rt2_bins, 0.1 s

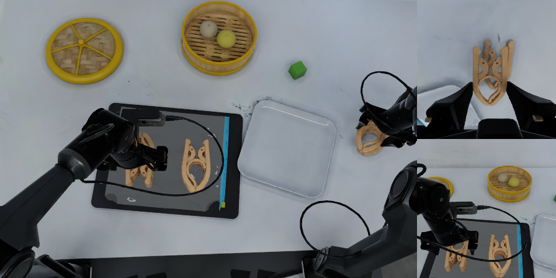R 326 -451 54, 4 4 -100, -63 -78 -6, 68. L 239 140 96, 0 -7 -100, 5 100 -7, 99. Camera 3 26 901, 34 -6 -94, -3 -100 5

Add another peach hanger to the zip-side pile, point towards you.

0 127 139 134 134 125 132 97 126 124 132 121 129 127 0
